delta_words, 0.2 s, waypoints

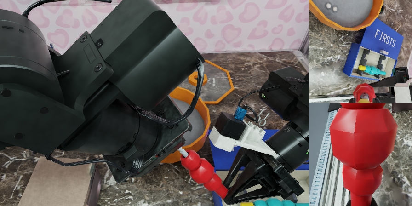R 123 397 203, -73 59 -35, -11 40 91, 15. L 18 293 225, 42 78 46, 75 -59 31, 16. Camera 543, 0 70 71, 100 0 0

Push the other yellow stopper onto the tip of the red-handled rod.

R right 0 tipaway 0 close 15 L right 3 down 2 away 6 tipaway 1 ccw 1 close 16
